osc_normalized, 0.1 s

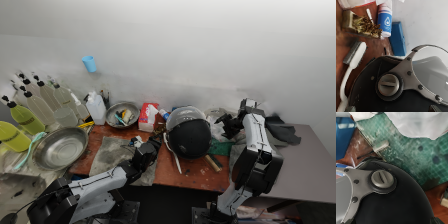R 387 -262 190, 38 35 -86, -65 -56 -51, 71. L 292 67 156, 89 -27 -36, 31 -23 92, 72. Camera -119 0 837, 68 3 -73, 8 -100 3

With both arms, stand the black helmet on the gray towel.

[0.028, 0.001, -0.025, 0.037, 0.007, -0.044, -0.52, 0.006, -0.040, -0.017, -0.055, -0.029, 0.034, -0.55]
